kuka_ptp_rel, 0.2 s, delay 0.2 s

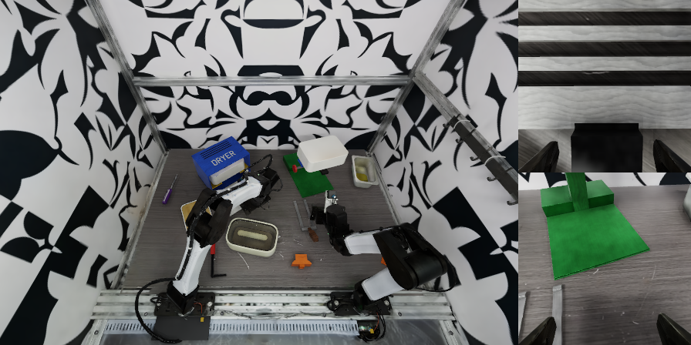R joints 19 90 20 38 18 10, 359 -234 57, 87 -3 -48, -3 -100 0, 91. L joints -37 127 98 -56 -15 -73, 382 77 27, 22 17 -96, 61 -79 0, 81. Camera -115 53 894, 62 -1 -78, 0 -100 0

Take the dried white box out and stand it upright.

R: PTP_REL {A1 6.39, A2 4.53, A3 5.74, A4 0.92, A5 1.09, A6 11.21}
R: GRIP(84.8)
L: PTP_REL {A1 3.65, A2 -5.46, A3 -2.31, A4 -2.60, A5 6.29, A6 15.76}
L: GRIP(76.4)
